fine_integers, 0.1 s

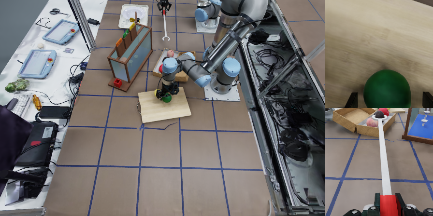R 432 -372 96, -3 86 -51, 100 4 2, 25. L 404 511 62, 0 0 -100, 86 51 0, 86. Camera 457 1128 1017, -2 -49 -87, -100 -2 4
43239,-37230,9609,-15486,-16357,-9000,2497,40434,51057,6213,-15588,-27275,-80,8645

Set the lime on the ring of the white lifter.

43244,-37235,9596,-15481,-16365,-8997,52,40220,50954,4960,-15606,-27255,-57,4683
